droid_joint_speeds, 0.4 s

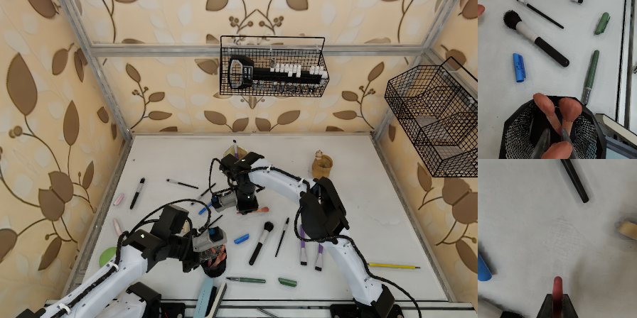R joints 45 140 123 -74 -4 -56, 323 38 40, -6 5 -100, 98 20 -4, 8. L joints -26 50 27 -37 34 41, 146 131 99, 13 -68 -73, -97 -23 4, 11. Camera -141 44 857, 66 1 -75, 1 -100 -1

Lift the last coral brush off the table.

[-0.18, -0.18, -0.22, 0.08, -0.74, 1.30, 1.00, 0.00, -0.01, 0.00, -0.01, -0.01, 0.01, 0.69]
